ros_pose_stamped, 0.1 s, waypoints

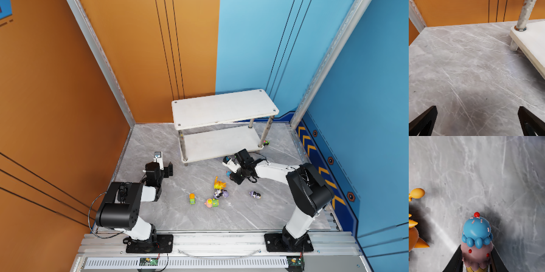R 317 -98 22, 27 31 -91, 75 -66 -1, 29. L 376 302 70, 89 6 -45, 2 -100 -9, 96. Camera -120 60 897, 64 0 -77, -1 -100 -1
right_pose: {position: {x: 0.3168, y: -0.0978, z: 0.0223}, orientation: {x: -0.891, y: -0.402, z: -0.190, w: 0.089}}
right_gripper: {position: 0.0291}
left_pose: {position: {x: 0.3758, y: 0.3022, z: 0.0704}, orientation: {x: -0.851, y: 0.012, z: -0.523, w: 0.042}}
left_gripper: {position: 0.0958}

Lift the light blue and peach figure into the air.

right_pose: {position: {x: 0.3152, y: -0.0929, z: 0.0627}, orientation: {x: -0.892, y: -0.400, z: -0.191, w: 0.087}}
right_gripper: {position: 0.0235}
left_pose: {position: {x: 0.3615, y: 0.2847, z: 0.1021}, orientation: {x: -0.862, y: 0.042, z: -0.506, w: 0.006}}
